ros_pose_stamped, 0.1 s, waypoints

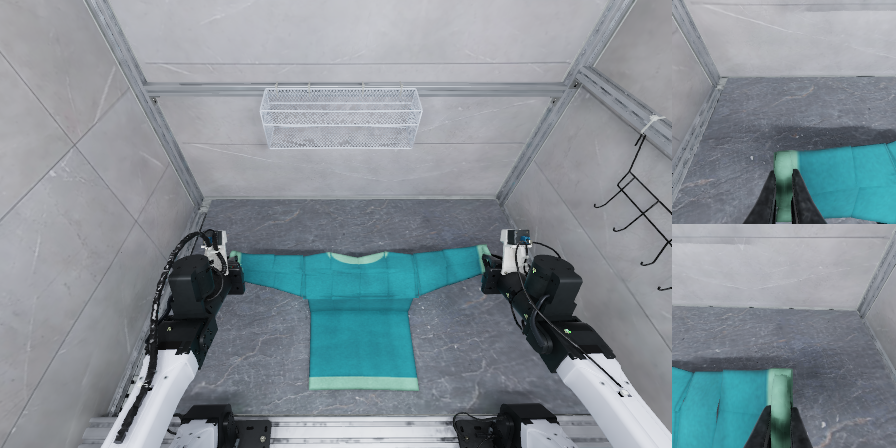R 327 -296 227, 91 3 -41, 3 -100 0, 11. L 331 308 213, 90 0 -44, 0 -100 0, 11. Camera -47 64 799, 64 0 -77, 0 -100 0
right_pose: {position: {x: 0.3273, y: -0.2958, z: 0.2265}, orientation: {x: -0.839, y: -0.013, z: -0.545, w: 0.007}}
right_gripper: {position: 0.0114}
left_pose: {position: {x: 0.3305, y: 0.3076, z: 0.2134}, orientation: {x: 0.849, y: 0.001, z: 0.528, w: 0.001}}
left_gripper: {position: 0.0113}

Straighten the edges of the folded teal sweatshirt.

right_pose: {position: {x: 0.3986, y: -0.2982, z: 0.1797}, orientation: {x: -0.854, y: -0.007, z: -0.520, w: 0.010}}
right_gripper: {position: 0.0000}
left_pose: {position: {x: 0.3998, y: 0.3032, z: 0.1751}, orientation: {x: 0.857, y: -0.004, z: 0.515, w: 0.008}}
left_gripper: {position: 0.0000}
